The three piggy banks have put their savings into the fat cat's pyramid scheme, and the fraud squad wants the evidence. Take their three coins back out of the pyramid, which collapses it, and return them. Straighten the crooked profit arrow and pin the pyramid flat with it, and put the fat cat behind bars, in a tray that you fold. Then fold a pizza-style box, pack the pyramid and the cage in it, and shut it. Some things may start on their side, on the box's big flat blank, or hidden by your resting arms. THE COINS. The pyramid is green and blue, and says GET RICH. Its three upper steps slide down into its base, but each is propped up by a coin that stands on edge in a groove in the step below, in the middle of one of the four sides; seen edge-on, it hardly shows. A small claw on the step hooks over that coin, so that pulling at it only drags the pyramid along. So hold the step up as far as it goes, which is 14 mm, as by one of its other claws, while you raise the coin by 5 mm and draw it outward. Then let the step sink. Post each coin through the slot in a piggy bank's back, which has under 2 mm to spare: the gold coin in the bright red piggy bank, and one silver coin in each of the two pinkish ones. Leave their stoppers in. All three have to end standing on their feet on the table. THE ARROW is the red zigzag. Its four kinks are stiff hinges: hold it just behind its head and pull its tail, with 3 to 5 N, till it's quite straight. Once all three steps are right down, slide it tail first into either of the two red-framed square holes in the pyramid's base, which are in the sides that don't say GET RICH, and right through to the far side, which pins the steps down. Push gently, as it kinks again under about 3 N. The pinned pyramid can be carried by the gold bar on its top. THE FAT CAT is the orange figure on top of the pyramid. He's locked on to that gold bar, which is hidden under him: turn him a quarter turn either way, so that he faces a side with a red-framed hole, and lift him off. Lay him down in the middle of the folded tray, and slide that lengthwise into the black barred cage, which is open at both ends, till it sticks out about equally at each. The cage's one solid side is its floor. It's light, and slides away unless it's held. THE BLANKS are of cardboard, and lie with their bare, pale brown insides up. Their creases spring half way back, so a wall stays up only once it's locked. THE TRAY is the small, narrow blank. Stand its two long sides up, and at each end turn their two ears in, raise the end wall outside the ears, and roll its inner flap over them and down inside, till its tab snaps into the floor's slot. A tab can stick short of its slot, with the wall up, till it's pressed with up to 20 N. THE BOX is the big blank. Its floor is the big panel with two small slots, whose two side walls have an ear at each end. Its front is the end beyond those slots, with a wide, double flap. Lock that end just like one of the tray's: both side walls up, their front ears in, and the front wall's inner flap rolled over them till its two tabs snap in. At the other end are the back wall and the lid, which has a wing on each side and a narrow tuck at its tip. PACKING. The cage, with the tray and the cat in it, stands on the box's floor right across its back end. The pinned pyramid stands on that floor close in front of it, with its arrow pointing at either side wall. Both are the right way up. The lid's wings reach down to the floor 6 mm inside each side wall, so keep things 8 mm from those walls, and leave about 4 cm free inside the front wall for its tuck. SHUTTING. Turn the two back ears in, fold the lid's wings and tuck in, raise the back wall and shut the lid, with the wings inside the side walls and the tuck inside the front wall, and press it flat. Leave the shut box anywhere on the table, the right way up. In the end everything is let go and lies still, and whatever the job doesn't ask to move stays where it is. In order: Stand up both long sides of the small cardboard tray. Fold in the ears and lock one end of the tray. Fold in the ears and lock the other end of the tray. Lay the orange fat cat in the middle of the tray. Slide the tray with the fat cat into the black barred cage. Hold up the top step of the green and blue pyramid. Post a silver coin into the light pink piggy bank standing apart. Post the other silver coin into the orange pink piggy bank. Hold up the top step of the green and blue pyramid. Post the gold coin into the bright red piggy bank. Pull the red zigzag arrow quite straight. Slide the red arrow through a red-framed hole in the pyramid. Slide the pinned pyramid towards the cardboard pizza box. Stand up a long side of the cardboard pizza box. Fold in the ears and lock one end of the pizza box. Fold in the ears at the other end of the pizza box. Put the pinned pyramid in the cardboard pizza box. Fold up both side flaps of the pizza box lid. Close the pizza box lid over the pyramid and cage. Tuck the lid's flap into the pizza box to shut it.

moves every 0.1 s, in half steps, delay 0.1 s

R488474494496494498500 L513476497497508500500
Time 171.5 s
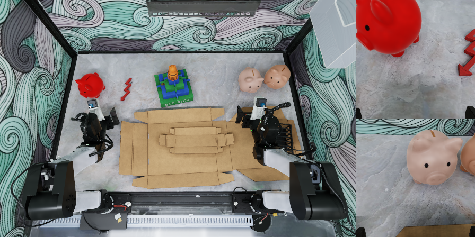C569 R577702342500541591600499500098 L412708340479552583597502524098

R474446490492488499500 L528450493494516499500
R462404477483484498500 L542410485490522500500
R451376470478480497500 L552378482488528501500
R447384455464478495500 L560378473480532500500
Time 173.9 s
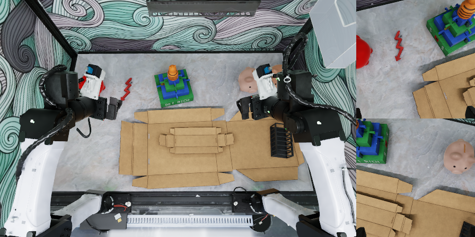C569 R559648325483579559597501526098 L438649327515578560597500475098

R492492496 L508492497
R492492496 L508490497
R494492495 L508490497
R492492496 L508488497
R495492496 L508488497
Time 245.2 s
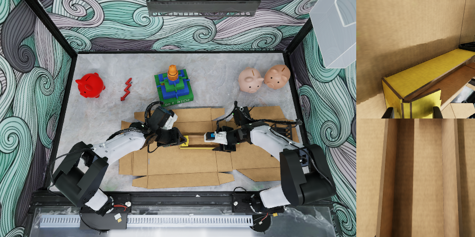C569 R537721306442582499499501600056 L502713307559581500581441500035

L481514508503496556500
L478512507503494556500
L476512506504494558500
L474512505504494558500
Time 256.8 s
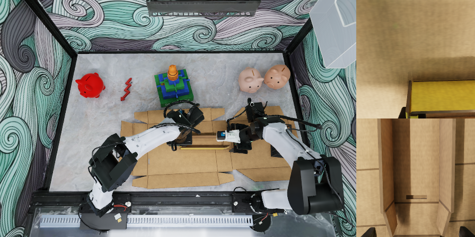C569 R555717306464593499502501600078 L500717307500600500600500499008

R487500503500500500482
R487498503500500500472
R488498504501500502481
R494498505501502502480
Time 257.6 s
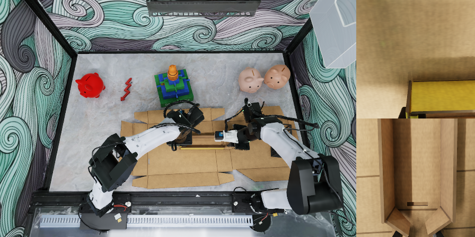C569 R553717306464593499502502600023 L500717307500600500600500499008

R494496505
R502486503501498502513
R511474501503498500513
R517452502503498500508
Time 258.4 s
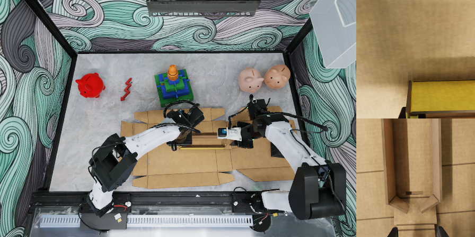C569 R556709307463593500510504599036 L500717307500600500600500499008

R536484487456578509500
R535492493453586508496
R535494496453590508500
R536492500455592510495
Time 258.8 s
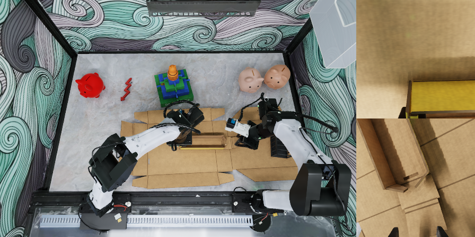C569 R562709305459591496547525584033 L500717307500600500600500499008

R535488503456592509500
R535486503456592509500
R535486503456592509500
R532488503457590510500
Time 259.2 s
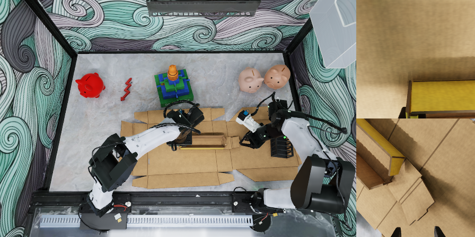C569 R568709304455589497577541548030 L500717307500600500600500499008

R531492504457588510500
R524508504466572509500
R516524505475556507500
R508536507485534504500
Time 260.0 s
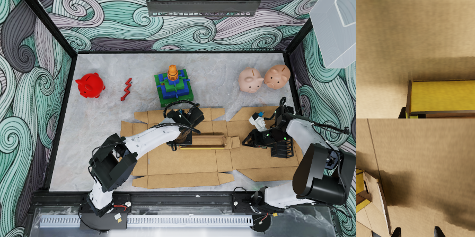C569 R572717303450586497586550498030 L500717307500600500600500499008

R504506512
R503502508
R502500503
hold
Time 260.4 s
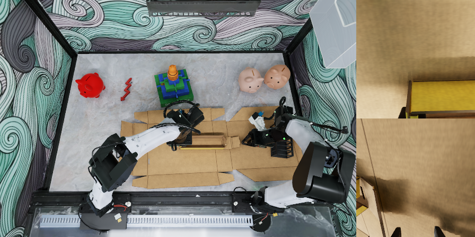C569 R572718305450586499586550499030 L500717307500600500600500499008

hold
hold
R504500502
hold
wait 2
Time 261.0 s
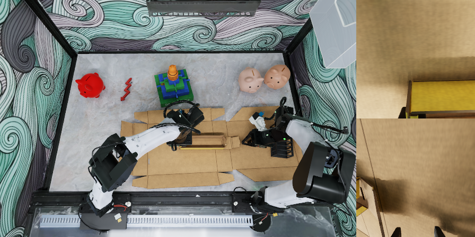C569 R573718305449586500586551498030 L500717307500600500600500499008

hold
R473498501501498512500
R448496502502496522500
R446496502500498523500
R445488505499498528506
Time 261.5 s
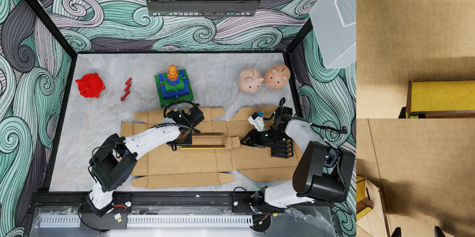C569 R568718304444583500583556499030 L500717307500600500600500499008

R451482505502502532506
R458480505501502530500
R460478504502500526500
R463480501502498522500
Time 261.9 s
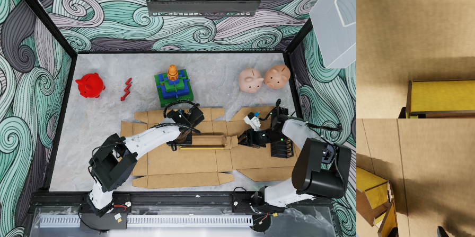C569 R564717305435576501576565497035 L500717307500600500600500499008

R466482499501498517500
R468486497499498516500
R469486496498498514500
R470488498498498514500
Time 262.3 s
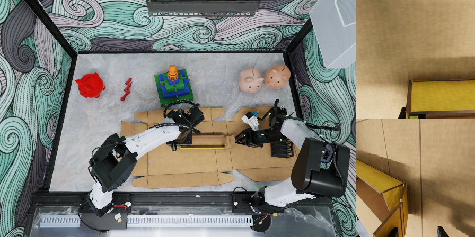C569 R560715306429570502570571498035 L500717307500600500600500499008

R473488498499498511500
R479490496497500510500
R483492498498500507500
R488494497
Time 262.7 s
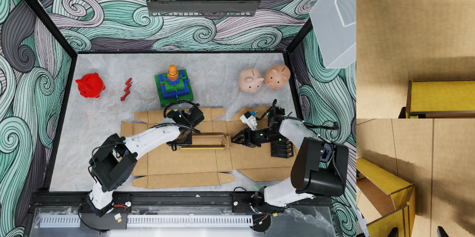C569 R558714306426568501568574498035 L500717307500600500600500499008

R489494499
R489494499
R489494499
R489494499
R489494499
R490496497
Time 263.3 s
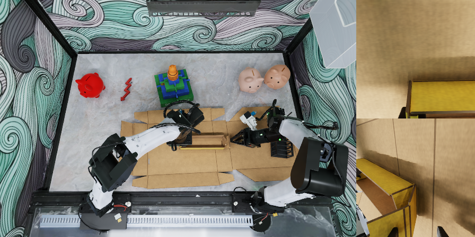C569 R557714306426567501567574498035 L500717307500600500600500499008

R494496499
hold
hold
hold
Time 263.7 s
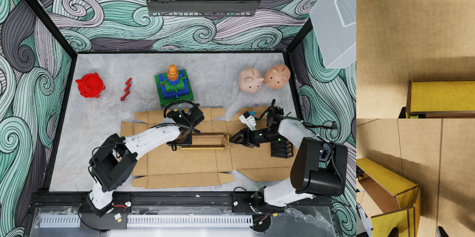C569 R556713306425566501566575498035 L500717307500600500600500499008

R480490503506498501500
R459482509512498503500
R452484510512498499500
R457488513511502491500
R478496517508506478500
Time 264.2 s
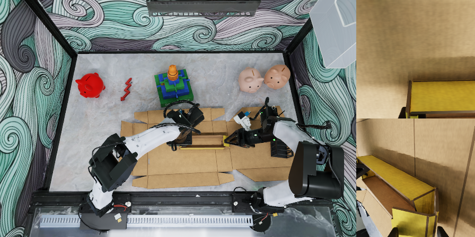C569 R549712305425566500566575501036 L500717307500600500600500499008

R495504516508506468500
R504502525509508460500
R509500531512508453500
R512500526508508448500
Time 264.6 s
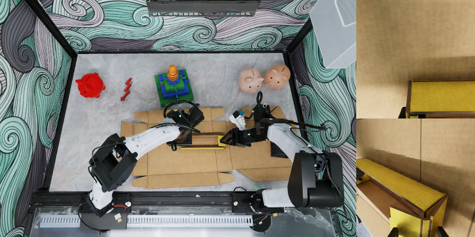C569 R546713305435576500576565501036 L500717307500600500600500499008

R516498518504508446500
R519498518505510445500
R522500516505510445500
R524508514504510444500
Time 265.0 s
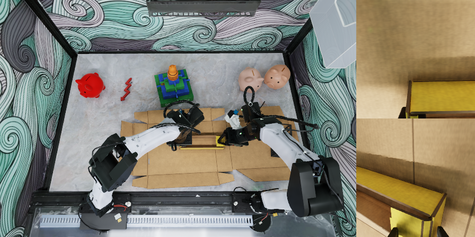C569 R545713305454589499589546502036 L500717307500600500600500499008

R527516512500510442500
R527514512502510440500
R527512515502510440500
R528506516505508441495
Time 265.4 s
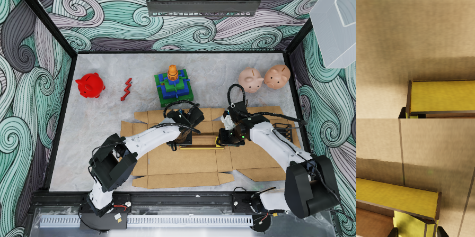C569 R545715304474597498597526501036 L500717307500600500600500499008

R529502518507508441500
R534510521510508457487
R537516525512506473490
R531512524511506484494
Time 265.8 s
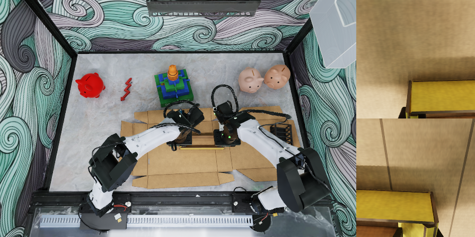C569 R546717304497600497600503501022 L500717307500600500600500499008

R528512523511504489487
R530510522510502490487
R527506522509502493492
R522500518509500493500
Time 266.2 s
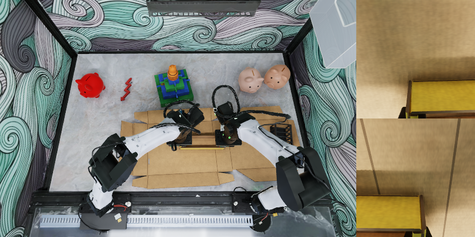C569 R548718304498600498600502499009 L500717307500600500600500499008

R521496517509500493492
R521494517509500493492
R515496513508500494493
R511500511506500495493
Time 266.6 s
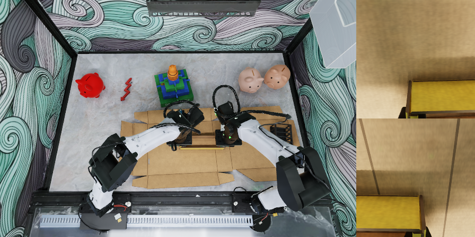C569 R548718304498600498600502499009 L500717307500600501600500499008

R506502508504502499493
R505502506
R508502507
R509504508
R509504508
R509504508
R509502508
R509504508
R509502508
R509502508
R509502508
R509502508
R509502508
R508504507505502496514 L501502502500500500514
R508502507505502496506 L501502502500500500506
R508502507
R506498511 L501496502
R505496514 L501490502
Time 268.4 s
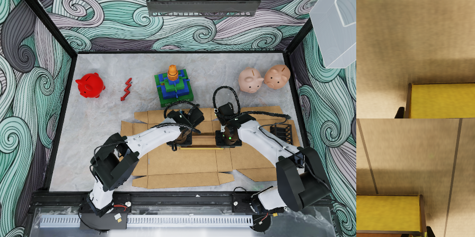C569 R548719304497600497600503499014 L500718306499600499600501499014

R507496512 L502490503
R507496512 L502490503
R506496511505500496512 L502490503503500498512
R506496511505500496512 L502490503503500498512
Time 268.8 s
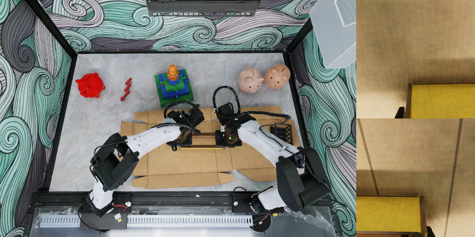C569 R548719304497600498600503499019 L500718306499600499600501499018

R506496511505500496507 L502490503503500498507
R507496509 L501490502
R507496509 L501488502
R507496509 L501490502
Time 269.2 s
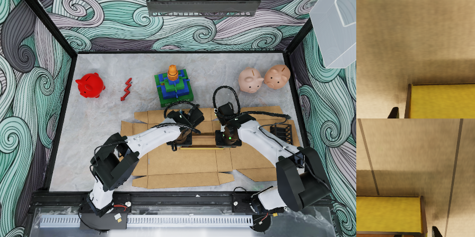C569 R548719304497600498600503499026 L500719306499600499600501499025

R505462514506500498500 L501450502
R505428516509500498500 L501414502505500496500
R514390515510500497500 L499376511514496499500
R523366513514500495500 L500346523524494502500
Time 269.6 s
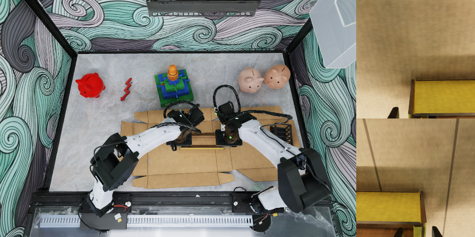C569 R547713305496600500600504499026 L500714306498600499600502499025

R554390488514502492509 L499350544543488507509
R580426466513502487509 L494372558557482511509
R610464455520504487518 L497412574572474520512
R625488459529504488513 L503436592583468522508
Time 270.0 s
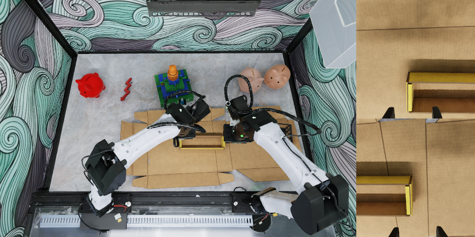C569 R556698303496599510600504496040 L501698314495598520600504506037

R633496465537504489520 L506432609593466522512
R628494476543502490513 L508432618598464522508
R627490484547498489519 L505430620601462523512
R626488486549494488513 L504422619603462521509
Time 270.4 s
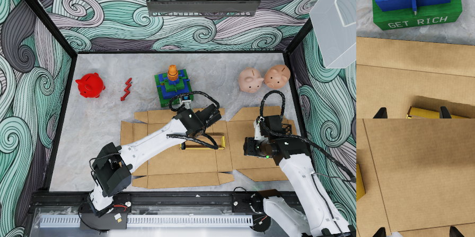C569 R575699295500597524599503487062 L503693325481584551598510519050

R626488486549490488520 L504412616606464522513
R620486488549486488513 L504406613607466520508
R602484494546480487515 L498412608598470518510
R582484502542474485509 L491420603588472515506
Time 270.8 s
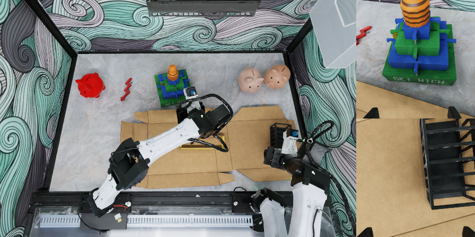C569 R598700288509589544597503475086 L504688341464552577592510537065

R554480511535470486508 L479440600567480511500
R536480517530470487500 L464456604551484506500
R516480521521474488500 L457472592534488504500
R506482521515480491500 L465474578524492502500
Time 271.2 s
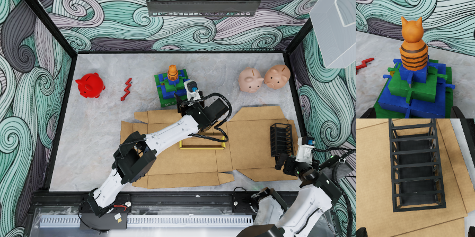C569 R608700286508582556598503481096 L500687357454527585589504546070

R501484517512486493500 L483464556519496498500
R501488514511490494500 L492466539516498498500
R501488512508494494500 L499472521512498499500
R503490510506496495500 L500478510508498501500
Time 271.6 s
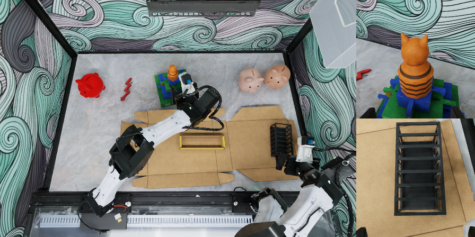C569 R608699287507581559599502486096 L498686364454523586588501547070

R505490509506496495500 L498480507507496499500
R506492508505498496500 L495482506507496499500
R505490509506496495500 L494484505507496499500
R503490508506496495500 L494484505506496501500
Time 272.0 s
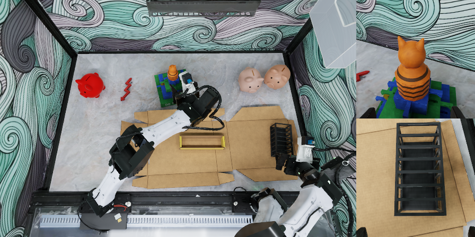C569 R608699287507581559599502486096 L498685364455522586589500546070

R503490508506496495500 L494486505506496501500
R503490508505496496500 L494484505506496501500
R503490508505496496500 L494484505506496501500
R503490508505498496500 L492486503506496501500
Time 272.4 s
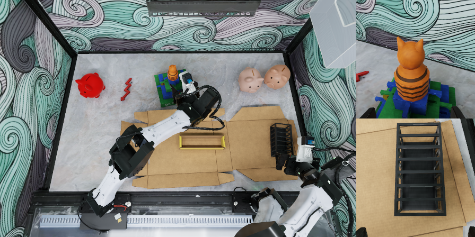C569 R608699287507581559599502486096 L498685364455522586589501546070

R503490508505498496500 L492484503504496499500
R503490508505498496500 L492486503504496499500
R505490509505498496500 L492484503504496499500
R505490509505498496500 L492484503506496501500
R505490506505498496500 L492484503506496501500
R505490506505498496500 L492484503504496499500
R505490506506498498500 L492484503504494499500
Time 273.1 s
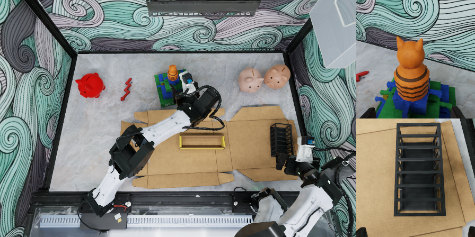C569 R608699287507580559599502486096 L498685364455522586589501546070

R503490508506498498500 L492484503504494499500
R503490508505498496500 L494482505506496498500
R503492508505498496500 L496480505508496497500
R503492508505498496500 L496480505508496497500
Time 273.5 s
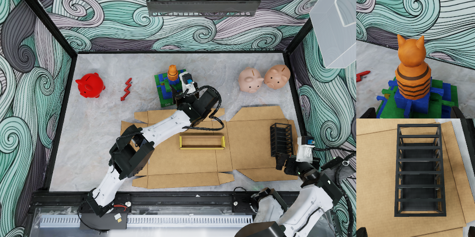C569 R608699287507580559599502486096 L498686364455523586589502546070

R505492506 L496480505508496497500
R504492505 L496480505508496497500
R504492505 L496480505508496497500
R502492506 L496480505508496497500
R502494506 L489492516506494498500
R502494506 L487504525504494502500
